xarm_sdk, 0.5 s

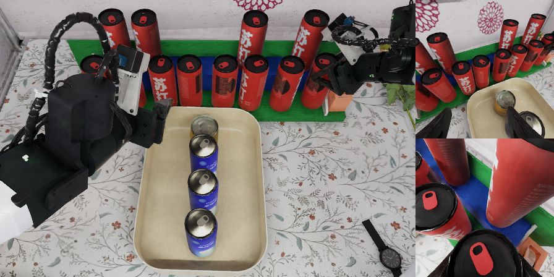R 503 -262 154, 55 52 -65, 71 -70 4, 55. L 348 103 250, 84 -35 -42, -39 -92 -1, 66. Camera -5 8 700, 52 -1 -86, 0 -100 1
right.set_servo_cartesian([502.6, -261.9, 154.2, 176.9, -49.1, 47.9])
right.set_gripper_position(523)
left.set_servo_cartesian([347.7, 103.4, 250.4, -178.7, -65.4, -24.3])
left.set_gripper_position(630)

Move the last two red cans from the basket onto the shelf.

right.set_servo_cartesian([500.1, -256.3, 147.3, 179.8, -49.1, 47.3])
right.set_gripper_position(131)
left.set_servo_cartesian([339.5, 103.2, 251.3, -180.3, -65.7, -24.8])
left.set_gripper_position(628)
